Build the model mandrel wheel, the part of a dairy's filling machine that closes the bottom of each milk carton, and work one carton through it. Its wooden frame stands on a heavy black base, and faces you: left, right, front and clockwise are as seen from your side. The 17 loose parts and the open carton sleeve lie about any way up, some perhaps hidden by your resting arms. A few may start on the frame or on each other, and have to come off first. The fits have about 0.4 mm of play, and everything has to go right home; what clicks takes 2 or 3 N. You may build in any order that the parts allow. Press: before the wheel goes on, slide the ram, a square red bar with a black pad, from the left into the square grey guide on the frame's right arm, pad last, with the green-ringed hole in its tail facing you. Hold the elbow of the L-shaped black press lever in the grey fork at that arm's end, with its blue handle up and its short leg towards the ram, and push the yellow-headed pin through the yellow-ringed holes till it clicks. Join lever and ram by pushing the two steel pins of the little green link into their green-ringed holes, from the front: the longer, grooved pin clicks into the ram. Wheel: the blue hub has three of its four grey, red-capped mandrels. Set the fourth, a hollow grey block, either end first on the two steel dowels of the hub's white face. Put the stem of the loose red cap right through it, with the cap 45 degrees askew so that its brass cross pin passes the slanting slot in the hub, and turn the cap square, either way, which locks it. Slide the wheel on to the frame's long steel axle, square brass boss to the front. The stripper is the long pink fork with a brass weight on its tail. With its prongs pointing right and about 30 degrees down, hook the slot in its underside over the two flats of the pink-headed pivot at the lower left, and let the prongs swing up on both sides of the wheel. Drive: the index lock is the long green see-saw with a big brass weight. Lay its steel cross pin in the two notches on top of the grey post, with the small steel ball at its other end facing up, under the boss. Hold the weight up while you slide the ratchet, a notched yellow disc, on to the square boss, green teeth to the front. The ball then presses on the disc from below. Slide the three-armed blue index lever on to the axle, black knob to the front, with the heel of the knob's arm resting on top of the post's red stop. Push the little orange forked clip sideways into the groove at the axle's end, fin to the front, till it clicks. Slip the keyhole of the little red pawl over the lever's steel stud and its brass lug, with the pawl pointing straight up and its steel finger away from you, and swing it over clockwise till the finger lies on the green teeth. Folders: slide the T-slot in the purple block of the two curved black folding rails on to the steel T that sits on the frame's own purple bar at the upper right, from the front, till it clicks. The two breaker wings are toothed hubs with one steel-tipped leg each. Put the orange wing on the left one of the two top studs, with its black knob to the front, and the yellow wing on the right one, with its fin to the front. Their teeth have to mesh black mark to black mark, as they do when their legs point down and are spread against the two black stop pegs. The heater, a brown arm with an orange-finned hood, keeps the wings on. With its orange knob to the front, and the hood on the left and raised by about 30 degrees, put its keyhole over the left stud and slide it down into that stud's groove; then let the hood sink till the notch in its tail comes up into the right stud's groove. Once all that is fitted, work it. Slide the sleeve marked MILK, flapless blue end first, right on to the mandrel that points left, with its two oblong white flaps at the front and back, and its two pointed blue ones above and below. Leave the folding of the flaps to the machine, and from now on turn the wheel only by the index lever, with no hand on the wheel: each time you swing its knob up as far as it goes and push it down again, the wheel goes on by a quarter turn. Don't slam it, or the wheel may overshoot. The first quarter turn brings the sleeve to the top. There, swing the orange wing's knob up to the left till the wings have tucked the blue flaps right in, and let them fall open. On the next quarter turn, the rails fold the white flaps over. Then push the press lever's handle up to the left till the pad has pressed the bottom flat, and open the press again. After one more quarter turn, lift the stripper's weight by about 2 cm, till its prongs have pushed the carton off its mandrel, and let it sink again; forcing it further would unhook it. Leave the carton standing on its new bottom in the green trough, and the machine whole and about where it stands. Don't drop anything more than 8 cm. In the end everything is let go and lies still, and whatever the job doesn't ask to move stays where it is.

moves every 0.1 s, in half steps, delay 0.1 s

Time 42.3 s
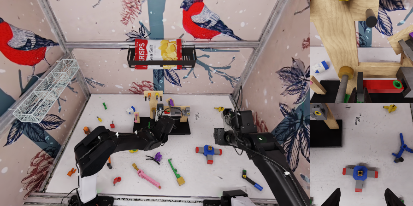C547 R568650343503581559600500496059 L499660387494525597600505505008

L501502490497482520493
L499506484499488516493
L493508486499490512493
L491508488499492510493
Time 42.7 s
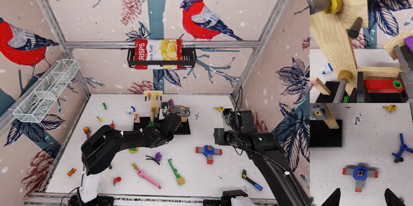C547 R568650343503581559600500496059 L501659388486524596599512512008

L493506490498494508493
L493504490498496506493
L495506490498496504493
L495506490498496504493
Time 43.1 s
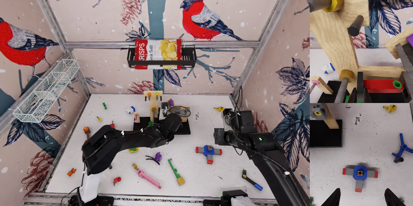C547 R568650343503581559600500496059 L500659388484523596598514513008

L495506490
L495504490
L495506490
L497504490
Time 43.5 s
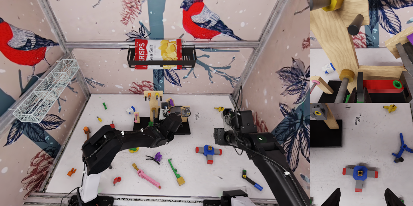C547 R568650343503581559600500496059 L500659388483524596598514513008

L497504490
L497504490
L497506490
L495506490
L498506492
L496504494
L498504494
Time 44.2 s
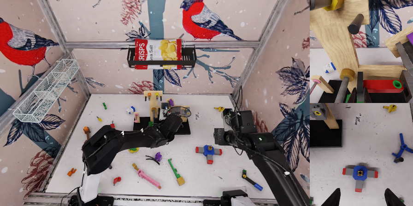C547 R568650343503581559600500496059 L500659387483524596598515514008

L498504494
L498504494
L498504494
L498504494
L498504494
L498502496
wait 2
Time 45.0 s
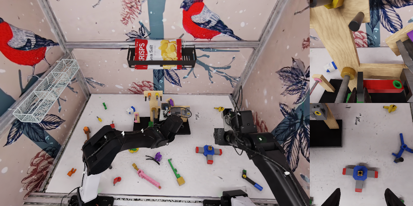C547 R568650343503581559600500496059 L500659386482524595598515515008

hold
L500502500
hold
L504502500
L508502500
L512500499
L514498499498502498493
L514498497
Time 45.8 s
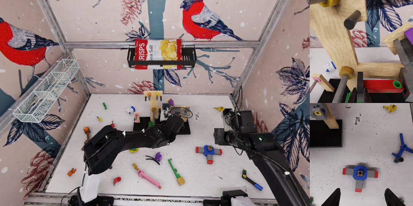C547 R568650343503581559600500496059 L501660386482524595598515515008

L512498497500504496493
L512498495
L512494495502504496493
L516490497502508492493
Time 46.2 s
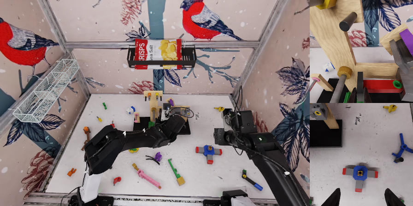C547 R568650343503581559600500496060 L502660386482524595598515515008

L520488497501510490493
L522490503503518482493
L522492509503524476493
L519496511503526472493
L513496509501528476493
L512494505501526480493
